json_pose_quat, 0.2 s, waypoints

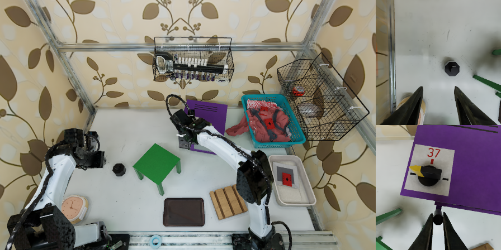R 409 -48 161, 54 -3 -84, -4 -100 1, 16. L 294 361 147, 38 0 -92, 2 -100 1, 55. Camera -123 -40 907, 63 1 -78, 0 -100 -1
{"right": {"position": [0.409, -0.048, 0.161], "rotation": [0.009, 0.959, -0.018, 0.282], "gripper": 0.016}, "left": {"position": [0.294, 0.361, 0.147], "rotation": [0.001, 0.981, 0.010, 0.196], "gripper": 0.055}}

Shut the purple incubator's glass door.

{"right": {"position": [0.418, -0.046, 0.155], "rotation": [0.011, 0.959, -0.017, 0.284], "gripper": 0.012}, "left": {"gripper": 0.056}}
